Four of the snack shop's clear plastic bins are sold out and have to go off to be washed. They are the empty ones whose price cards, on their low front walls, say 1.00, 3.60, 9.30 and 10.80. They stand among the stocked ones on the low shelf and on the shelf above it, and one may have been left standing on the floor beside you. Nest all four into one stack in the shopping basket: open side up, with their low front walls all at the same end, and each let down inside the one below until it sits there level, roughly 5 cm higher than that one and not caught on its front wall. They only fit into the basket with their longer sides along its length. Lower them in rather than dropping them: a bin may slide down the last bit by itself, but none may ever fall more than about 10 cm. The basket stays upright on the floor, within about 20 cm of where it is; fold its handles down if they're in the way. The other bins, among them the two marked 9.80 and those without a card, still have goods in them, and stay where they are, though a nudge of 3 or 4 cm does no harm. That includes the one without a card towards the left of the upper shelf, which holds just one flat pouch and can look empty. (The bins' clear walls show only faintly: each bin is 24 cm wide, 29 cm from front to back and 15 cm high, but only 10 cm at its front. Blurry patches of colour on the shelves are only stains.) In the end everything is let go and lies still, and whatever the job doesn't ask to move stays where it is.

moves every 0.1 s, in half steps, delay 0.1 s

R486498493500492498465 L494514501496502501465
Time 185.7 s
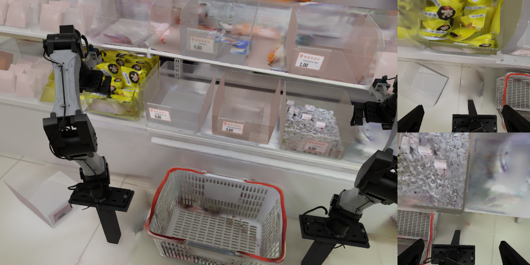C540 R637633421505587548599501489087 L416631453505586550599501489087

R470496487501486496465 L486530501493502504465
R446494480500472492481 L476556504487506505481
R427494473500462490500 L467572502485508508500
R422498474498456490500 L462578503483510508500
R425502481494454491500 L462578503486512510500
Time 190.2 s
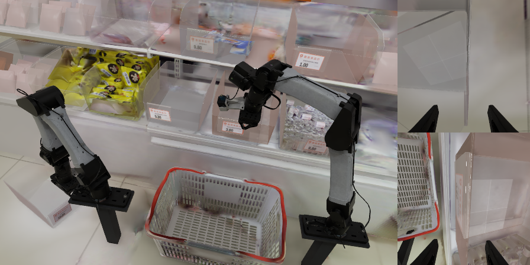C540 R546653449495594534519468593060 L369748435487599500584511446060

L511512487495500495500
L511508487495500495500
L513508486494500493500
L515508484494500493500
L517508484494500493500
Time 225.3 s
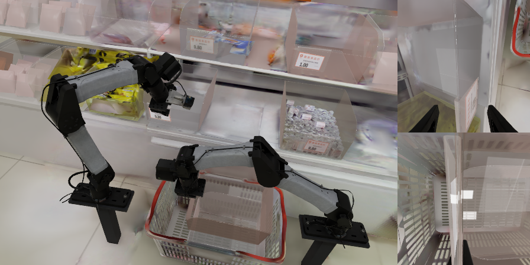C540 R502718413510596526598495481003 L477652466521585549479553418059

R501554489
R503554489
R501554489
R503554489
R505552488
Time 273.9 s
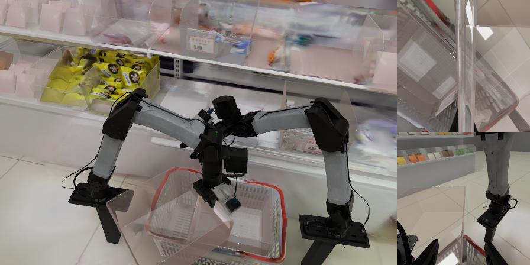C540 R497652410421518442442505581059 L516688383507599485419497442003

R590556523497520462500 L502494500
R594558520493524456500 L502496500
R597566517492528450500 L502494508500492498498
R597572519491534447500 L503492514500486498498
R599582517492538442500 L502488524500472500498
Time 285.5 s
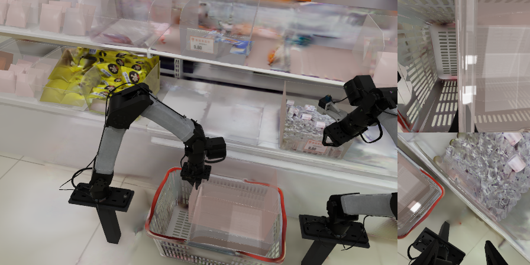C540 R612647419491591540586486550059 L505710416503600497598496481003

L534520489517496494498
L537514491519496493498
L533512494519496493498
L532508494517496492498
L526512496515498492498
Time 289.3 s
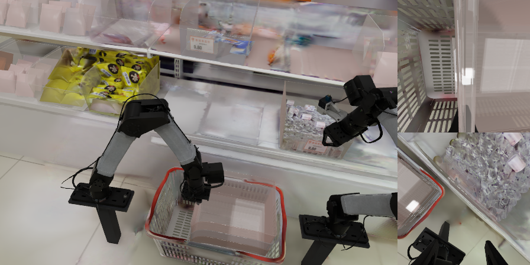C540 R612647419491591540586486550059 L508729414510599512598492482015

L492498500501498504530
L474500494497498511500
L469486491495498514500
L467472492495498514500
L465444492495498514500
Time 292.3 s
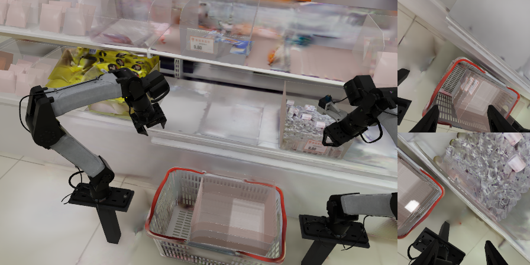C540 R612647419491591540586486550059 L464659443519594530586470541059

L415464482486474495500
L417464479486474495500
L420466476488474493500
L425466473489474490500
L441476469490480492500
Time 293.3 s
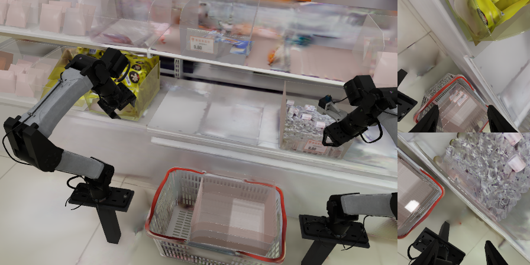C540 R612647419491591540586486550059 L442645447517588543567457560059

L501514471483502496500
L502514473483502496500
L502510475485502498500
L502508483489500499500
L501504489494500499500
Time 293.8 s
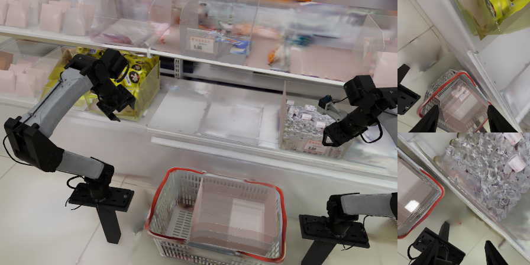C540 R612647419491591540586486550059 L442646444519590538567460562059

L501502494
hold
hold
hold
hold
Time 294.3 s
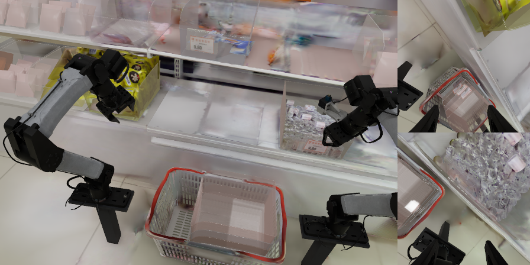C540 R612647419491591540586486550059 L442646443519591537567461563059

hold
hold
hold
hold
hold
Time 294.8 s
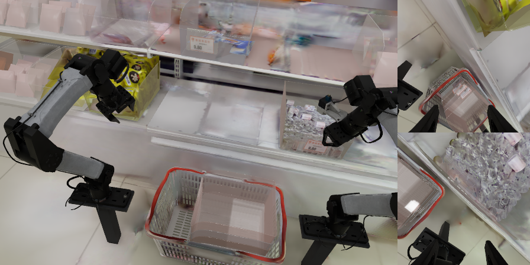C540 R612647419491591540586486550059 L442646443519591537567461563059

hold
hold
hold
hold
hold
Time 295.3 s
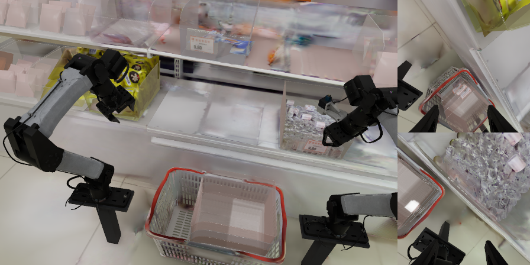C540 R612647419491591540586486550059 L442646443519591537567461563059

hold
hold
hold
hold
hold
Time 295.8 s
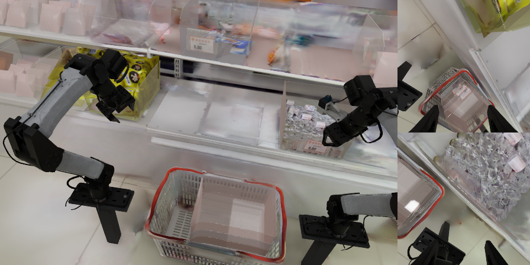C540 R612647419491591540586486550059 L442646443519591537567461563059

done
